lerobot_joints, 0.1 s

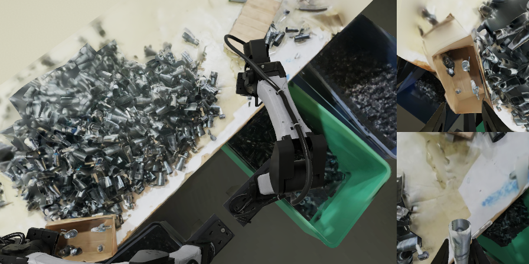R joints -36 92 66 -52 5 13, 261 -329 90, 13 -18 -97, -76 -65 2, 24. L joints 40 110 111 -80 1 5, 306 387 195, 16 13 -98, 58 -82 -1, 42. Camera 135 20 993, 15 -14 -98, -69 -72 0
{"right_j1.pos": -35.6, "right_j2.pos": 92.5, "right_j3.pos": 66.0, "right_j4.pos": -51.6, "right_j5.pos": 4.5, "right_j6.pos": 13.5, "right_grip.pos": 26, "left_j1.pos": 39.8, "left_j2.pos": 109.6, "left_j3.pos": 110.9, "left_j4.pos": -80.1, "left_j5.pos": 0.8, "left_j6.pos": 4.9, "left_grip.pos": 46}

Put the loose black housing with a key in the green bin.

{"right_j1.pos": -40.8, "right_j2.pos": 83.0, "right_j3.pos": 55.1, "right_j4.pos": -48.2, "right_j5.pos": 3.9, "right_j6.pos": 13.3, "right_grip.pos": 22, "left_j1.pos": 39.9, "left_j2.pos": 108.8, "left_j3.pos": 110.7, "left_j4.pos": -80.1, "left_j5.pos": 0.8, "left_j6.pos": 5.0, "left_grip.pos": 46}
